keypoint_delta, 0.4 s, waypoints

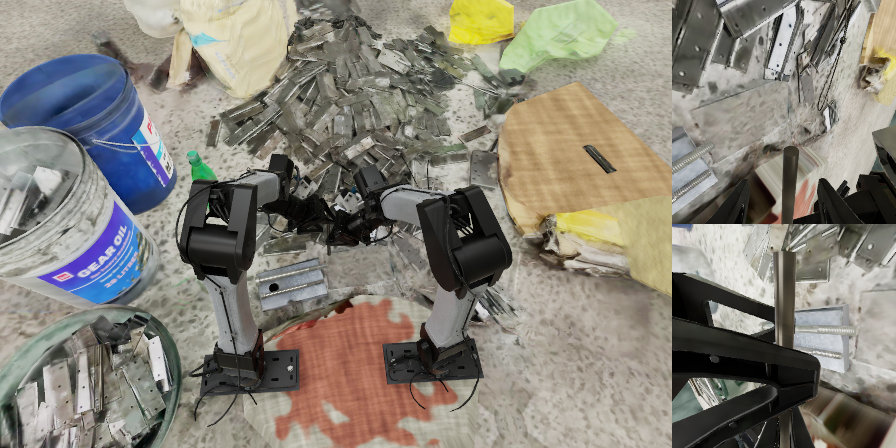R -13 769 410, -67 74 -5, 74 67 2, 8. L -25 775 463, 68 73 3, 73 -68 6, 52. Camera 959, 0 86 51, 100 0 0

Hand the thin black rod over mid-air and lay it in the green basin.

R500500500506505500494494500 L501500500495506501501499501
